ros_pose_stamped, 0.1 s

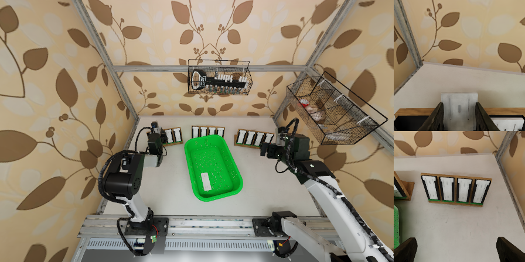R 318 -305 228, 78 -7 -63, -8 -100 1, 94. L 493 315 145, 97 19 -17, 19 -98 0, 38. Camera -47 61 792, 63 1 -77, 1 -100 -1
right_pose: {position: {x: 0.3179, y: -0.3054, z: 0.2279}, orientation: {x: 0.901, y: -0.036, z: 0.431, w: 0.020}}
right_gripper: {position: 0.0942}
left_pose: {position: {x: 0.4930, y: 0.3155, z: 0.1447}, orientation: {x: -0.760, y: -0.075, z: -0.643, w: 0.061}}
left_gripper: {position: 0.0382}

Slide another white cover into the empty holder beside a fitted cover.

right_pose: {position: {x: 0.3181, y: -0.3055, z: 0.2282}, orientation: {x: 0.901, y: -0.036, z: 0.431, w: 0.020}}
right_gripper: {position: 0.0944}
left_pose: {position: {x: 0.4933, y: 0.3157, z: 0.1474}, orientation: {x: -0.758, y: -0.075, z: -0.645, w: 0.062}}
left_gripper: {position: 0.0527}
